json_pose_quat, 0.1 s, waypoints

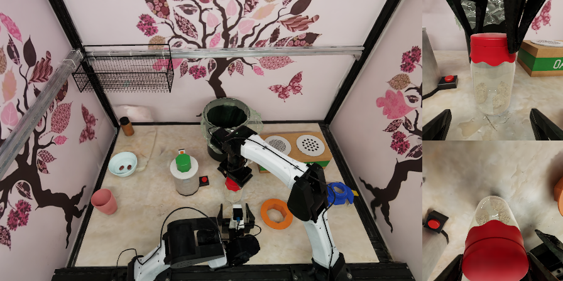R 309 -27 144, -2 -1 -100, -70 -72 2, 67. L 232 -26 75, 100 -2 -5, -2 -100 0, 91. Camera -132 62 905, 65 0 -76, -2 -100 -1
{"right": {"position": [0.309, -0.027, 0.144], "rotation": [0.006, 0.927, -0.376, -0.006], "gripper": 0.067}, "left": {"position": [0.232, -0.026, 0.075], "rotation": [0.006, 0.725, -0.007, 0.689], "gripper": 0.091}}

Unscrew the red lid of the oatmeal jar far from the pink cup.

{"right": {"position": [0.309, -0.027, 0.143], "rotation": [0.005, 0.926, -0.376, -0.006], "gripper": 0.026}, "left": {"position": [0.235, -0.025, 0.072], "rotation": [0.002, 0.728, -0.015, 0.686]}}
